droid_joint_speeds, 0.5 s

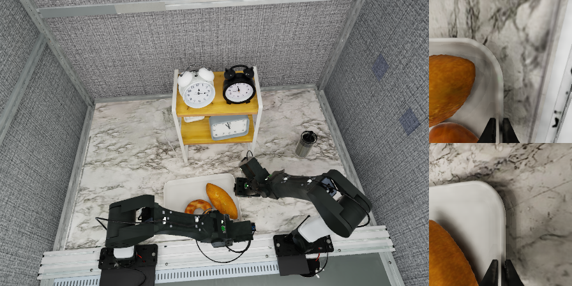R joints 38 82 29 -6 -11 42, 218 -97 23, 28 44 -85, 4 -89 -45, 7. L joints -87 106 62 -39 -21 1, 75 -30 28, 37 -10 -92, -93 -6 -37, 8. Camera -182 -6 997, 54 -2 -84, -6 -100 -2

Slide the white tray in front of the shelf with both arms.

[-0.46, -0.16, -0.12, -0.10, -0.19, -0.34, 1.00, 0.00, 0.36, 0.52, -0.13, 0.00, -0.02, 1.00]
